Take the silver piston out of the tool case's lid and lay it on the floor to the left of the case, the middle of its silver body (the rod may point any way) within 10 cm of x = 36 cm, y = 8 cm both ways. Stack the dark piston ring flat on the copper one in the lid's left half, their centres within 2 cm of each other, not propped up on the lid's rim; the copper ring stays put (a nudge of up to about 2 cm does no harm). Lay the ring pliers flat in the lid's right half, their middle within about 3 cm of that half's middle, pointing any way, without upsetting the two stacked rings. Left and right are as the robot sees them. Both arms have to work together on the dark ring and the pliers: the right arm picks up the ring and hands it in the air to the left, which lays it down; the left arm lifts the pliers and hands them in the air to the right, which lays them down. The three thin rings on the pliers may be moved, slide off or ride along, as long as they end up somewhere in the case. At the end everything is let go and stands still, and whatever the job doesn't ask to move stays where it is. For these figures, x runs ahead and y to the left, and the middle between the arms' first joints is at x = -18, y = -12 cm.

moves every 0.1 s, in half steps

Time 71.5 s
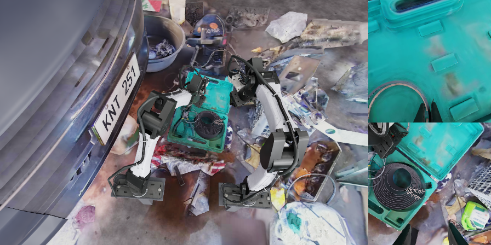C561 R558695384485594530591501542039 L521733416525581553583511445006

L500502500500500500514
L500502500500500500513
L500502500500500500509
hold
hold
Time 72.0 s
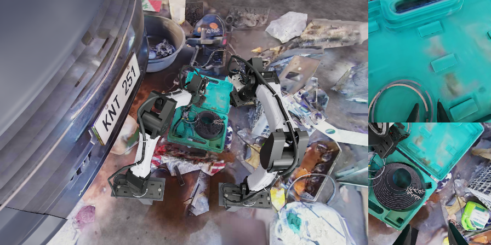C561 R558695384485594530591501542039 L521733416525581553583511445018

hold
L500470497
L503436495
L495400478502500499512
L493354477512498492512
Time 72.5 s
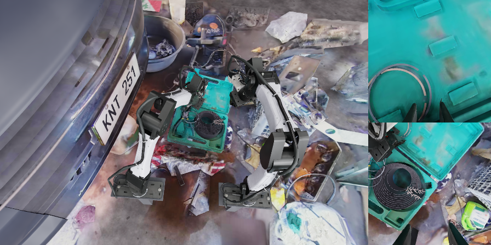C561 R558695384485594530591501542039 L519733412521586546582510444026

L501358489518498490506
L488394474516498489500
L467448449509496492500
L456472433505496496500
L453464435506494495500
